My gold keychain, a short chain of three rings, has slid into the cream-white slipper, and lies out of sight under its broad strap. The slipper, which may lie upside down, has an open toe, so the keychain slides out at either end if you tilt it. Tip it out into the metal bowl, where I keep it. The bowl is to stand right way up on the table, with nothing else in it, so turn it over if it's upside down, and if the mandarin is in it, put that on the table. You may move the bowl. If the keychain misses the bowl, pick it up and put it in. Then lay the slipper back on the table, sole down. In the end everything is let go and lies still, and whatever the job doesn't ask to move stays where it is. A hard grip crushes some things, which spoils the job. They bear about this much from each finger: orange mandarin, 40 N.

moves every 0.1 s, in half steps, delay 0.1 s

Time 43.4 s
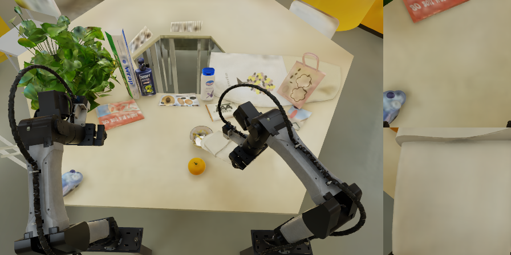C558 R543688334490599504574505567082 L416663346501588547600501497093

R537466486523508518500
R548464492535512524500
R560488502538518527500
R559512514540520527500
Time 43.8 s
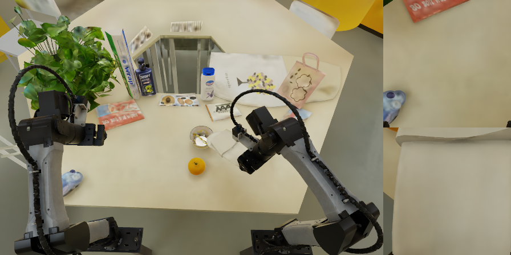C558 R550686331485598514579503562082 L416663346501588547600501497093

R550534529540520525500
R540542541543518523500
R528534549541514521500
R523534555542512517500
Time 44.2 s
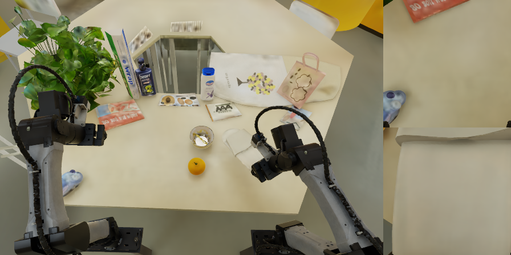C558 R561695329481594528587503549082 L416663346501588547600501497093

R522534560542512515500
R523540559540512513500
R524542561538512512500
R522542562539510511500
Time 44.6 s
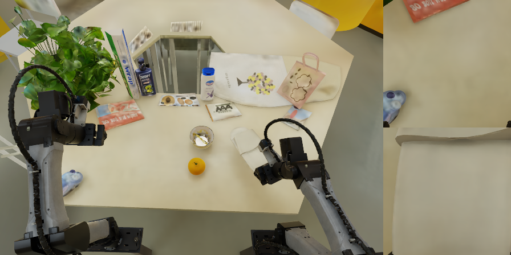C558 R567707332480590539592503540082 L416663346501588547600501497093

R520538562537510508500
R516538561536508506500
R516538563536508506500
R513528559532506505500
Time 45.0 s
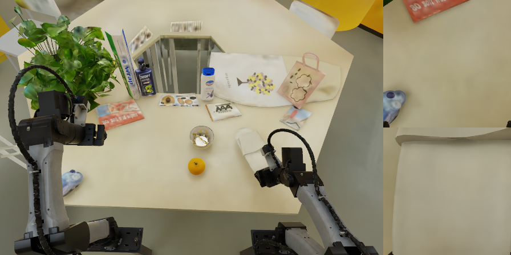C558 R571720335481587546594503534082 L416663346501588547600501497093

R511526555528504505500
R507516554528504505500
R506512550526504504500
R503508541522502504500
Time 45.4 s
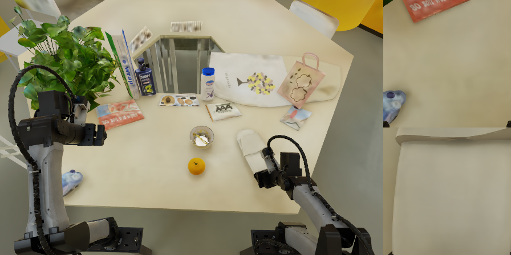C558 R573730338482585550595502531082 L416663346501588547600501497093

R502502539522500504500
R501502533518500503500
R500502526516500503500
R500496522514500502500
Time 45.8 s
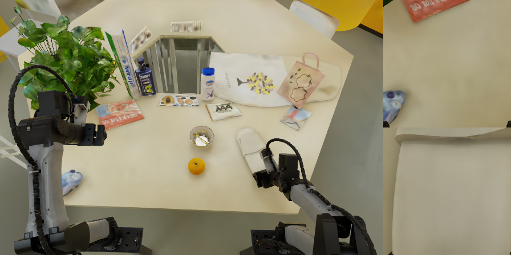C558 R573734340482583553595501531082 L416663346501588547600501497093

R501498518512500502500
R501502516510500502500
R500506514508500503500
R500508512508500503500
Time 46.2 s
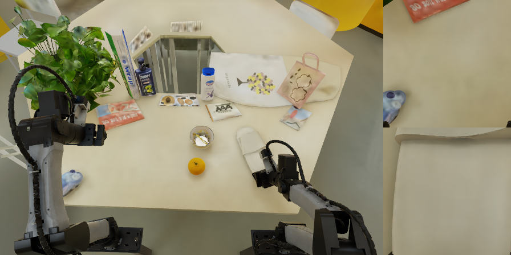C558 R573735342482581555595500531082 L416663346501588547600501497093

R500504510508500503500
R501498508506500503500
R501498504
R501498504
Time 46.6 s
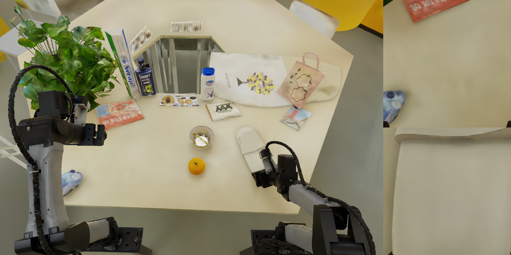C558 R573736342482581556595500531082 L416663346501588547600501497093

R501498504
R501498504
R501500504
hold
R502498502502500500514
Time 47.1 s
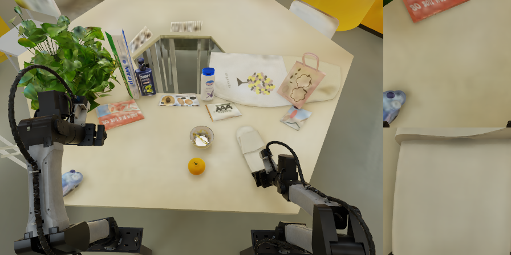C558 R573736343481580557595501531082 L416663346501588547600501497093

R500496500502500500511
R500496500502500500508
R500494498
R501474492
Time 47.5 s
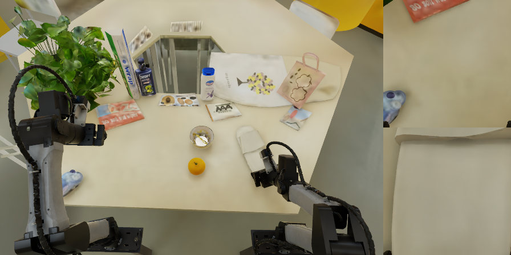C558 R573736343481579558595501530092 L416663346501588547600501497093

R502454486
R506420479
R506394475
R505416483
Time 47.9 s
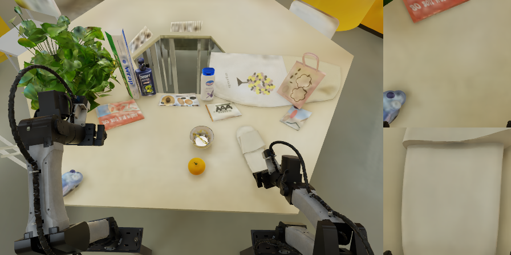C558 R574729341482578559596500529092 L416663346501588547600501497093

R499456482494496499500
R495498479488496500500
R495504483490496500500
R497494493
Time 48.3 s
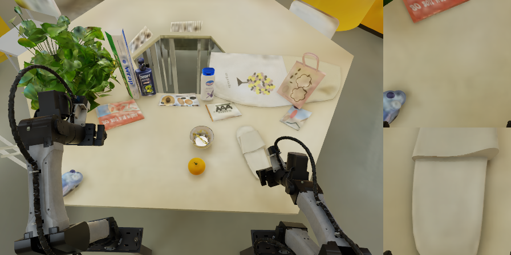C558 R575722339482579559596501528092 L416663346501588547600501497093

R498486502
R497484506
R499484508
R499486508
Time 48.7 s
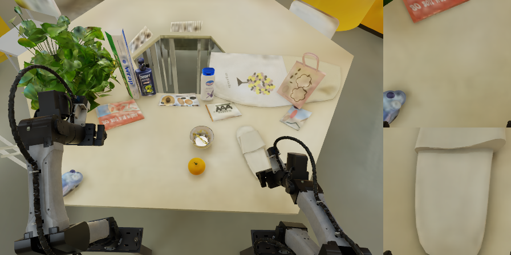C558 R575722338481580557596502530092 L416663346501588547600501497093

R499492506
hold
hold
hold
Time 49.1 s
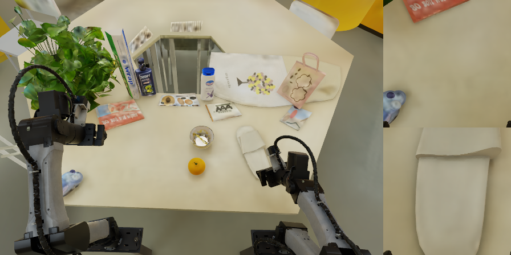C558 R575721339481579558595501530092 L416663346501588547600501497093

hold
hold
hold
hold
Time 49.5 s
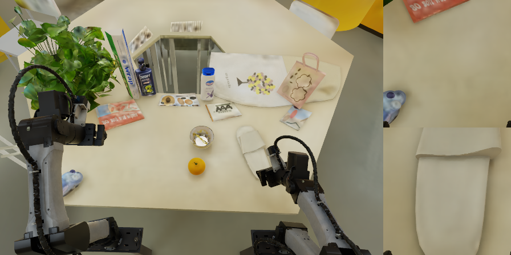C558 R575721339481579558595501530092 L416663346501588547600501497093

hold
hold
hold
hold
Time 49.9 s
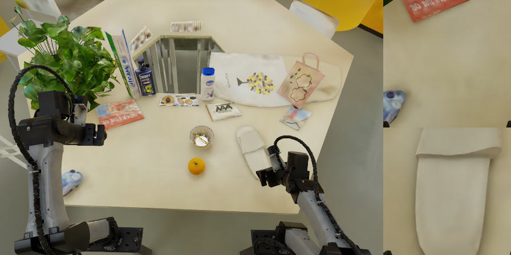C558 R575721339481579558595501530092 L416663346501588547600501497093

hold
hold
hold
hold
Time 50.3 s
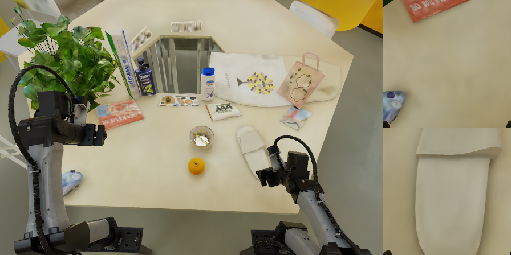C558 R575721339481579558595501530092 L416663346501588547600501497093

done
